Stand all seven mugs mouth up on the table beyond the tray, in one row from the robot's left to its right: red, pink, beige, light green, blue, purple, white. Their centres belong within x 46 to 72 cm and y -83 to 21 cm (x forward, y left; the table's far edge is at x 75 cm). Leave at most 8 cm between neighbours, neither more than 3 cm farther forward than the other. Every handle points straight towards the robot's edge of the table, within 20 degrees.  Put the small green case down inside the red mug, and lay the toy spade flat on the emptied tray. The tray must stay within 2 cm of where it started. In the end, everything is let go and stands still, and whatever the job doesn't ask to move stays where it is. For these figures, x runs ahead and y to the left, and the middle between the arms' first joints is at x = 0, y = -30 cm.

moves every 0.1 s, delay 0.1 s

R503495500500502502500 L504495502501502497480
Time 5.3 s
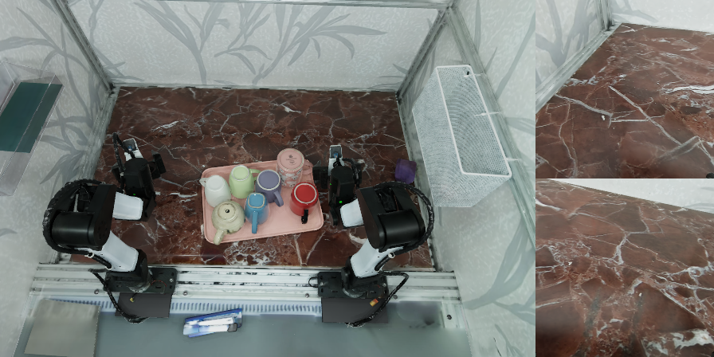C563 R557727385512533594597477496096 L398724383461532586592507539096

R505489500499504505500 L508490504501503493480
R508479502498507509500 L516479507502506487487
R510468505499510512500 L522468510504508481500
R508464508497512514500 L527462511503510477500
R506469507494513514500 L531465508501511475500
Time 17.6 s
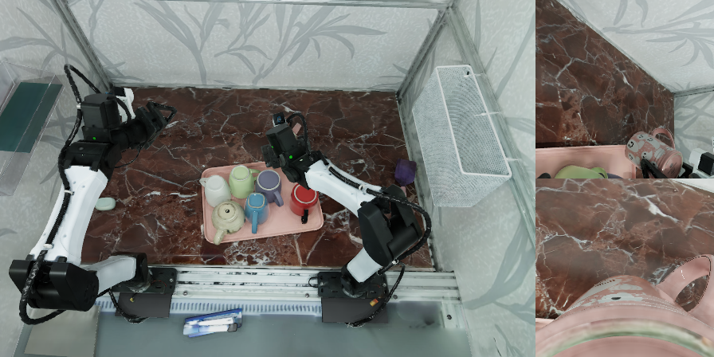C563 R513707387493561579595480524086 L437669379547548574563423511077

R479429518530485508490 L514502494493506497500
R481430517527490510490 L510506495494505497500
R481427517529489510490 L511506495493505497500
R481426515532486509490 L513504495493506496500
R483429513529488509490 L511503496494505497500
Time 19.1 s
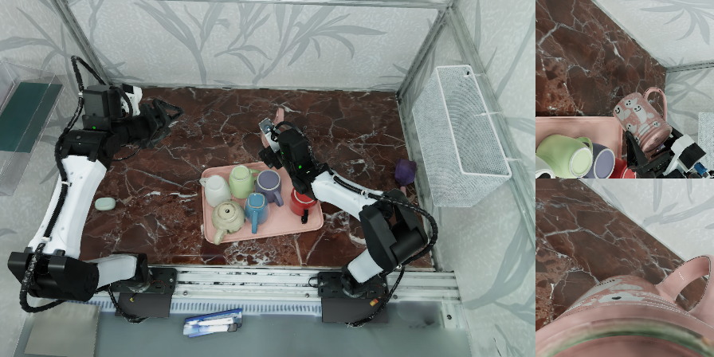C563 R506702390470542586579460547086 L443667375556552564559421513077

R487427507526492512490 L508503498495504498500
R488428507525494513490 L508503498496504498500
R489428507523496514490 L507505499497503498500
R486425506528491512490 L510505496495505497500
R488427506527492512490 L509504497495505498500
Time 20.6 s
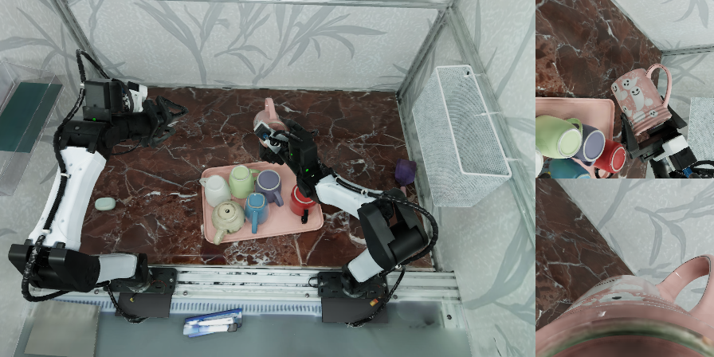C563 R502695391450521584561439551086 L447664374563554555556419516077

R480427495541481502490 L516503491490508494500
R483429495536485505490 L513504492492507495500
R484428492537485505490 L513505492491506495500
R484428491538484504490 L514504492491507495500
R485430489540483502490 L515503493490507495500
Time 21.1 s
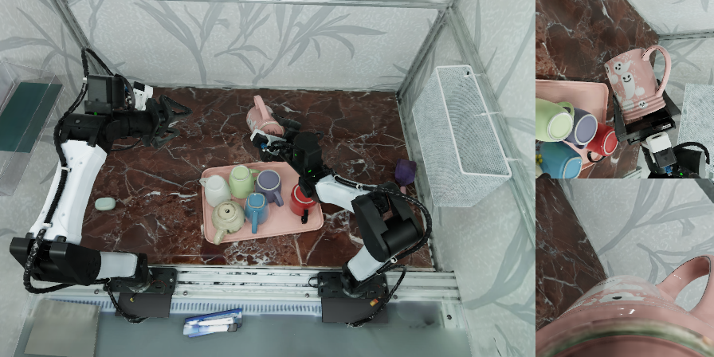C563 R498693390437510577545424547086 L450663372568555548554418518077

R485433487541482501490 L515503492490508495500
R486434484542482500490 L515503491489508494500
R486435482543482500490 L515503491489508494500
R487437480543482500490 L515503490489508494500
R488438479543482500490 L516503490489508494500
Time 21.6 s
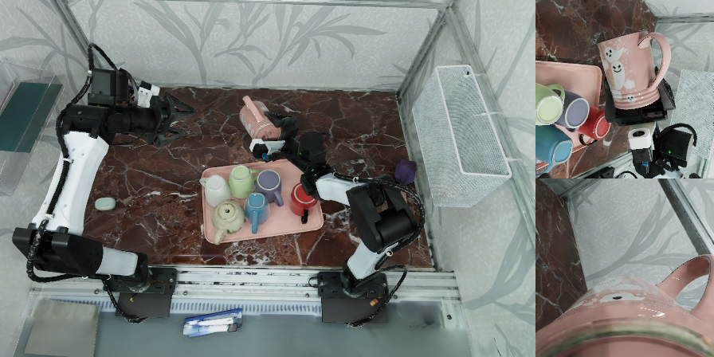C563 R495691389424500565528410533086 L453662371573555539551417522077

R489441478543482499490 L516504490489508494500
R490442478543482499490 L515504491489507494500
R490443478544482499490 L515504491488507494500
R491444478544482499490 L515503491488507494500
R491444478544483499490 L515503491489507494500
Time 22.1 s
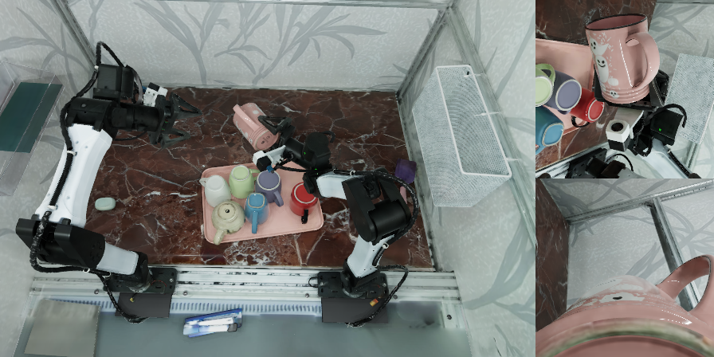C563 R493692385412495548513402513086 L457661369578555530549417525077

R492443478544483500490 L515504491489507494500
R494444478544483500490 L514505492490506494500
R495449478543483500490 L514505493490506494500
R497452482536487501490 L511505494492505495500
R497456482534487501490 L511505495492504496500
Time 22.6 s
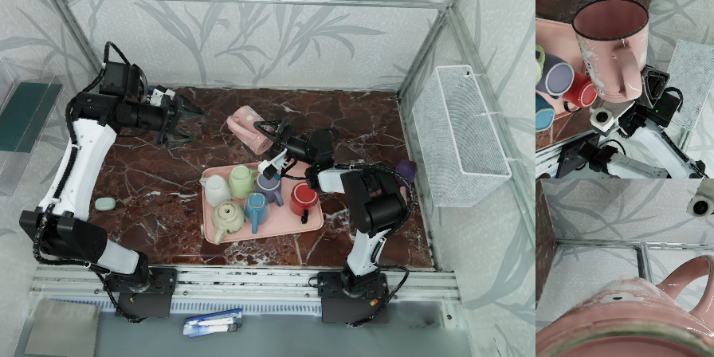C563 R492690381405491529505401486086 L460662368582553523546416529077

R499459482534487501490 L512506496493504497500
R499460485531489502490 L511506496493503497500
R500463486529490502490 L511506497494503497500
R500464486528490502490 L510506499495502497500
R500464489525492503490 L509506499496502498500
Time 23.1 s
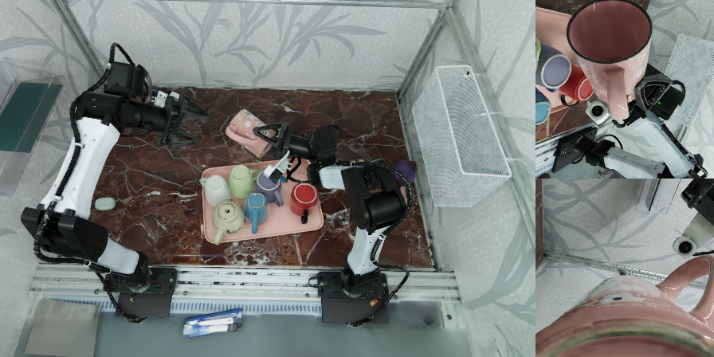C563 R492689378402491515504405470086 L462662367582553520546417531077

R499465491522494504490 L507507499496502498500
R499465493518496505490 L506507499496502498500
R499466495516497505490 L505508499496502498500
R500466496516498505490 L505508499496502498500
R500466497515499505490 L505508498496503498500
